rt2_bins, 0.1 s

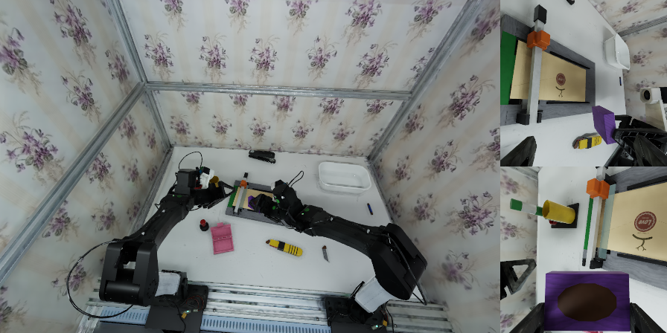R 307 48 142, 45 65 -61, 3 -70 -72, 70. L 331 173 177, 48 -73 -49, -6 -58 82, 87. Camera -127 58 889, 65 4 -76, 7 -100 1

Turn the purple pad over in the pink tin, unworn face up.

0 134 123 130 134 129 126 78 129 123 127 121 130 129 18
